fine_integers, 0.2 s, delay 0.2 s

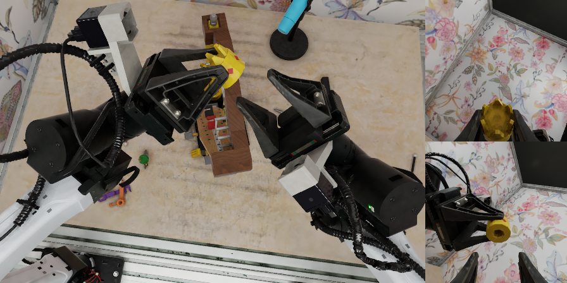R 302 -32 457, 30 80 52, 42 -59 69, 45. L 312 18 489, 31 -79 53, -87 -2 48, 34. Camera 159 1 764, 25 4 -97, 13 -99 -1
30226,-3224,45666,-6806,-12646,-25125,4469,31166,1759,48870,10410,-3133,12170,3360

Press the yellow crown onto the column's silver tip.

37132,-2936,43072,-8471,-14347,-24254,4485,36224,1564,48855,12356,-4380,13349,0
